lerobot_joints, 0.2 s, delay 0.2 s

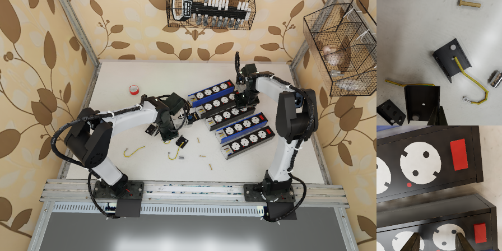R joints 11 112 81 -48 0 -4, 399 -228 59, 18 5 -98, 25 -97 0, 40. L joints -40 91 59 -49 3 27, 227 103 72, 8 -13 -99, -93 -38 -2, 2. Camera -184 17 884, 50 1 -87, 2 -100 0
{"right_j1.pos": 10.7, "right_j2.pos": 111.9, "right_j3.pos": 81.0, "right_j4.pos": -48.0, "right_j5.pos": -0.3, "right_j6.pos": -3.5, "right_grip.pos": 42, "left_j1.pos": -40.4, "left_j2.pos": 91.4, "left_j3.pos": 59.2, "left_j4.pos": -48.7, "left_j5.pos": 2.9, "left_j6.pos": 27.5, "left_grip.pos": 2}

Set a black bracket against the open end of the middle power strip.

{"right_j1.pos": 10.8, "right_j2.pos": 112.6, "right_j3.pos": 80.7, "right_j4.pos": -47.7, "right_j5.pos": -0.3, "right_j6.pos": -3.5, "right_grip.pos": 42, "left_j1.pos": -41.3, "left_j2.pos": 100.0, "left_j3.pos": 69.2, "left_j4.pos": -52.1, "left_j5.pos": 7.2, "left_j6.pos": 50.8, "left_grip.pos": 0}
